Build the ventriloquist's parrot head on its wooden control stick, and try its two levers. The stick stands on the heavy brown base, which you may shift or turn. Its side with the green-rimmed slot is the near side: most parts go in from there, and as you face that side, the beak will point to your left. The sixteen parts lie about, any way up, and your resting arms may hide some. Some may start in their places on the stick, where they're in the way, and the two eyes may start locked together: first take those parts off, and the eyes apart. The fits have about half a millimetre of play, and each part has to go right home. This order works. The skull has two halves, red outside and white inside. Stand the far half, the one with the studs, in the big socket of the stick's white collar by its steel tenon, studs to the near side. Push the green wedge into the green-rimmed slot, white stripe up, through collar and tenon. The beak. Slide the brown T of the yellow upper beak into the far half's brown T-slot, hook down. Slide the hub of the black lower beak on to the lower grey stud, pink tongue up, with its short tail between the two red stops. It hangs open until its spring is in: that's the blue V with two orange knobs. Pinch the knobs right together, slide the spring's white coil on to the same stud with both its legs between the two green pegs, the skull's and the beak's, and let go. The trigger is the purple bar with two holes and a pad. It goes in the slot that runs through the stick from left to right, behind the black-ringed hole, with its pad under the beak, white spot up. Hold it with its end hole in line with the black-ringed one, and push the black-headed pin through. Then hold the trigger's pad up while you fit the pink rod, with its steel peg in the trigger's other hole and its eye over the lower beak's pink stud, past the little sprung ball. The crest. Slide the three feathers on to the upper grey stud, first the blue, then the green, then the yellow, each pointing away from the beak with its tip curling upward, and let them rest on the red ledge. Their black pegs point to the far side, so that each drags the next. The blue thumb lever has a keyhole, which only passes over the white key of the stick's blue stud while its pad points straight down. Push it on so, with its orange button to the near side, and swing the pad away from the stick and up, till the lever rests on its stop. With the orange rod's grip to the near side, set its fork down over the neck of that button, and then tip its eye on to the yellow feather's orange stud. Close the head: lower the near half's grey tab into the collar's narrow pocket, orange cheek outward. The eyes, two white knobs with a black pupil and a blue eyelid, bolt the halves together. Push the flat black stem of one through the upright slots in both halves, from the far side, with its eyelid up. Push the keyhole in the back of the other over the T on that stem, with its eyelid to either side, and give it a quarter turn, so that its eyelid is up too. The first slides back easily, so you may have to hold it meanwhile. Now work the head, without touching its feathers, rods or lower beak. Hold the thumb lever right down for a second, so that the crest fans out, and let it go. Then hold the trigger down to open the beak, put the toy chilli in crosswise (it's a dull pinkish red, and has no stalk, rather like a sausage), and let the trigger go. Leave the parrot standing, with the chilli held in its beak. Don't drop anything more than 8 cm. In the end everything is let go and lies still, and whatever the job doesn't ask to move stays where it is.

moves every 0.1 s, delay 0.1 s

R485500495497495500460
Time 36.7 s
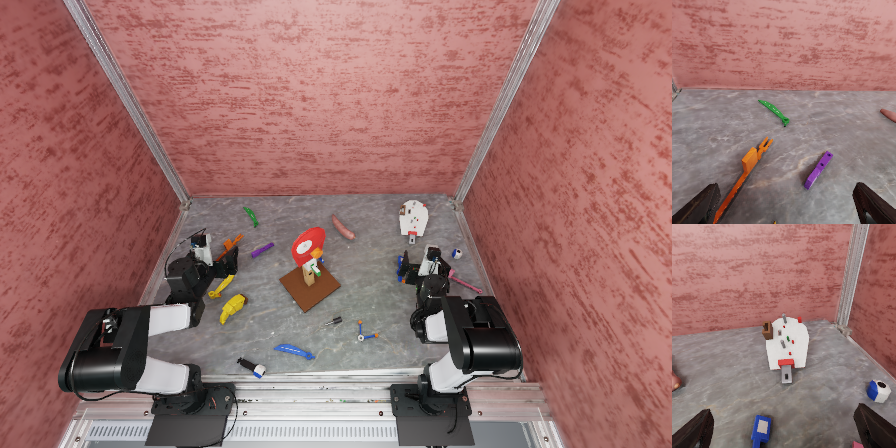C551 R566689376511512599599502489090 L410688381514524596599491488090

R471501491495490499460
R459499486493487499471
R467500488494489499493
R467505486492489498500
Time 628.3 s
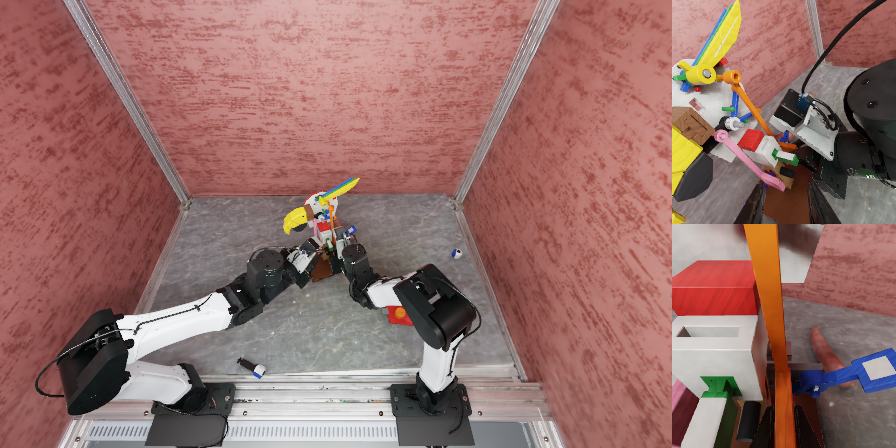C551 R499695389463534587592498540009 L486664362559526577569534436027

hold
hold
hold
hold
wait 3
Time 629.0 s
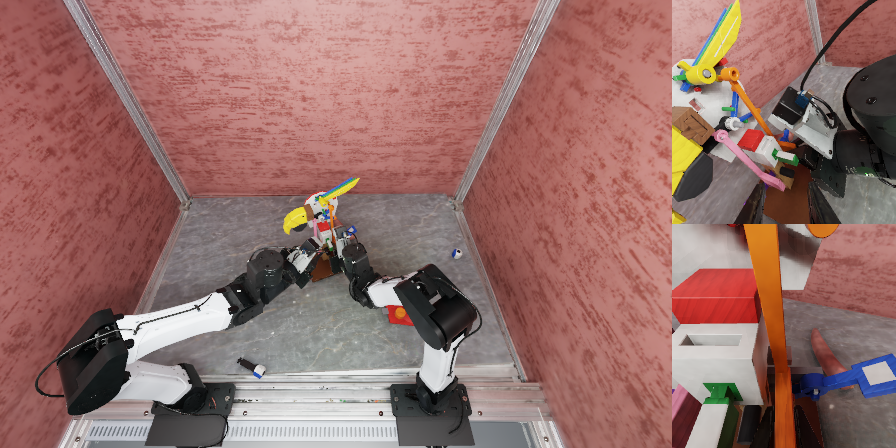C551 R499694389463534587592498540009 L486664362559526577569534436027

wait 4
R501502500499501500492
R502502501
R501502501
R501502500498501500492
R501502500
R501502500
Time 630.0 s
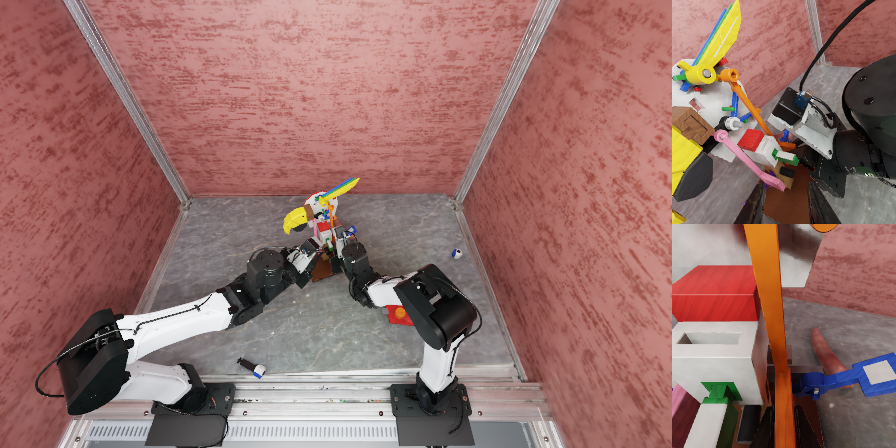C551 R499694389463534586592498540009 L486664362559526577569534436027

R501502500
R501502500
R501502500
R500502500
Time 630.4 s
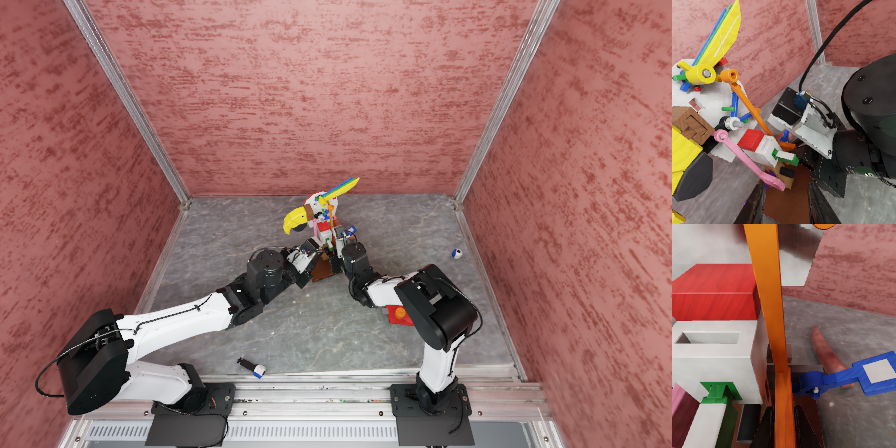C551 R499694389463535586592498540009 L486664362559526577569534436027

hold
hold
hold
hold
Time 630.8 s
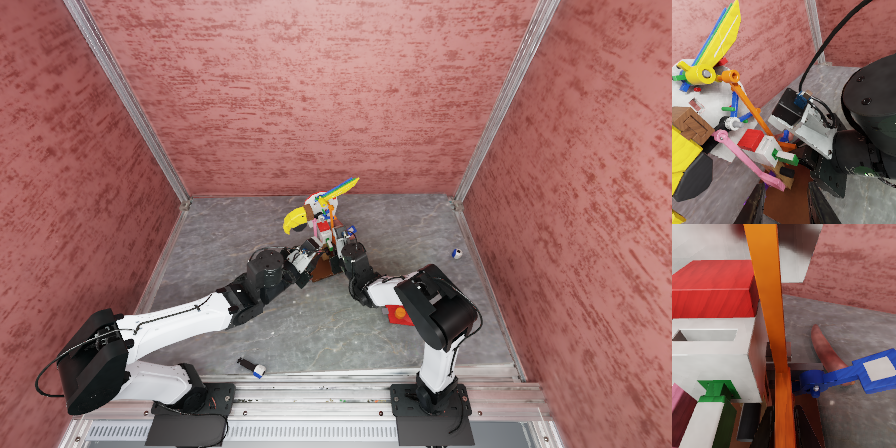C551 R499695389463536586592498540009 L486664362559526577569534436027

hold
hold
R500500501
R500500501499500499492
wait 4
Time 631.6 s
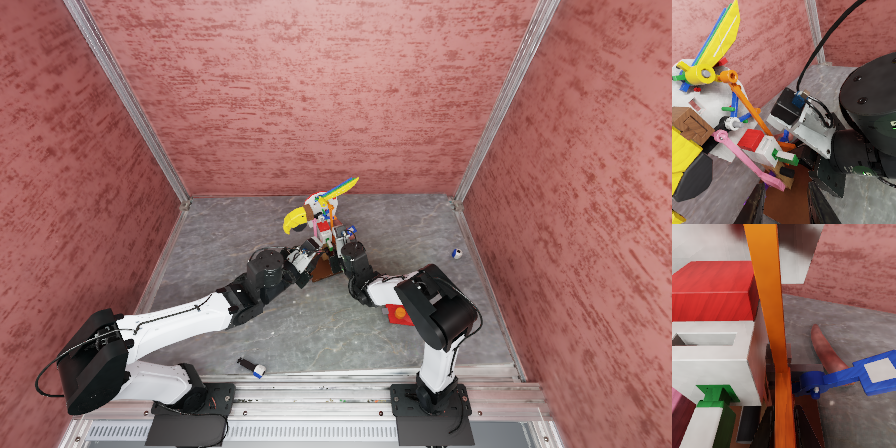C551 R499695389464536586592498540009 L486664362559526577569534436027

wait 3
R500500501499500499492
hold
R500500501498500499492
hold
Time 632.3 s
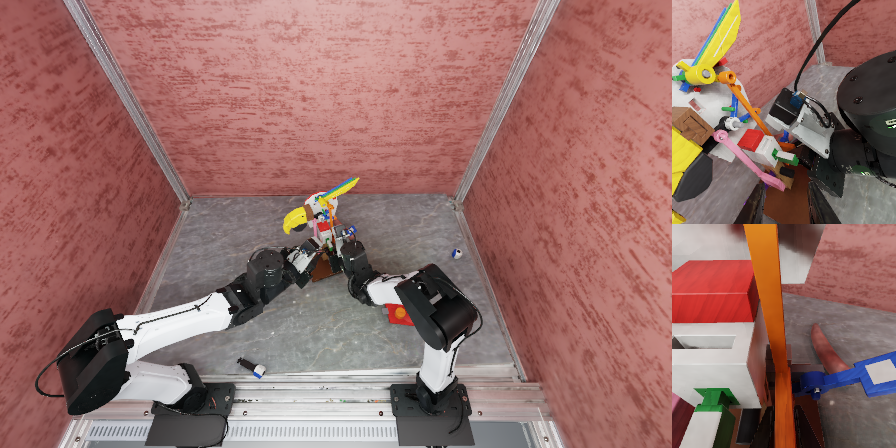C551 R499695389464537585592498540009 L486664362559526577569534436027

R500499501
R500499501498500499492
hold
hold
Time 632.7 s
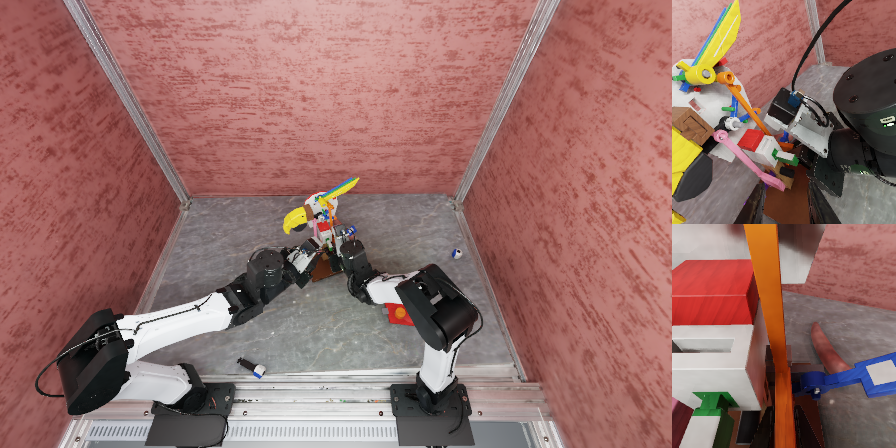C551 R498695389464539585592498539009 L486664362559526577569534436027

hold
hold
hold
R499499500500500500514
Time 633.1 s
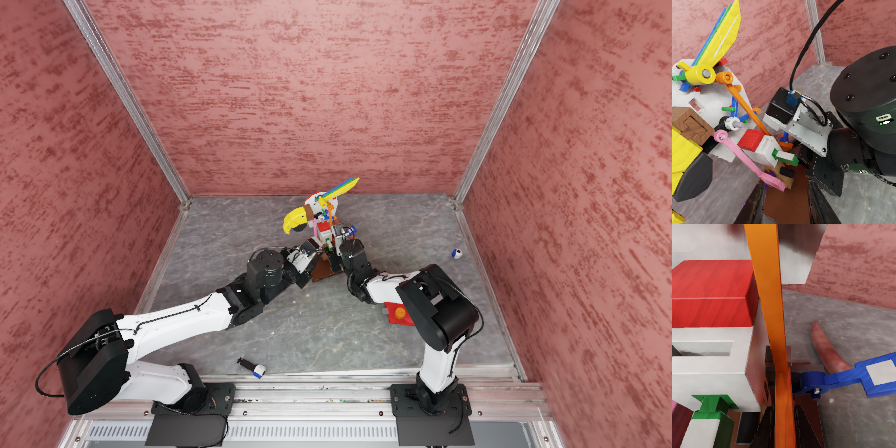C551 R498695389465540585592498539009 L486664362559526577569534436027

R497499499500500500509
R497499499500500500507
R494499498
R495499498
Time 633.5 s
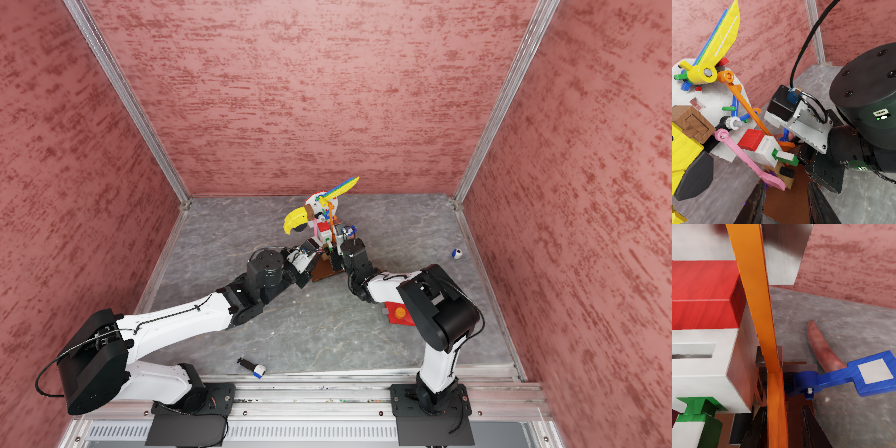C551 R500695390466540585592498538018 L486664362559526577569534436027

R495499498
R495499498
R496499499
R496499499
R496499499
R496500499
R496500499
R496499499
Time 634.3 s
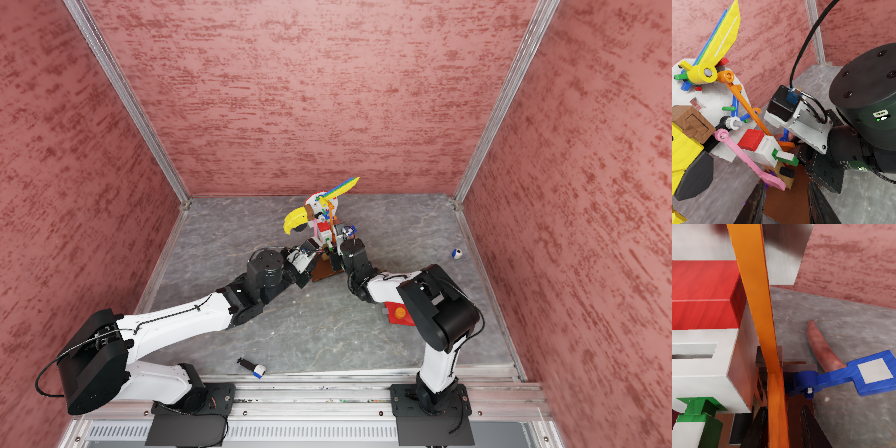C551 R500695390466540585593498538018 L486664362559526577569534436027

R496500499
R496500499
R496499499
R496500499
R497500500
R497499500
R497500500
R497499500
R497499500
R498499500
R499499501
R501499502
R500499499
R499498497
R500497494
R501496492
R503494488
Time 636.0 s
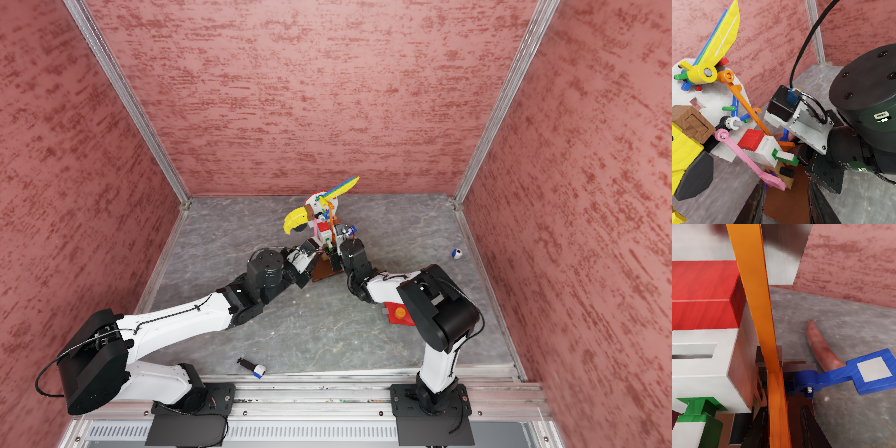C551 R500695390467540585593498537018 L486664362559526577569534436027

R504493484
R505491480
R506494479
R508500481
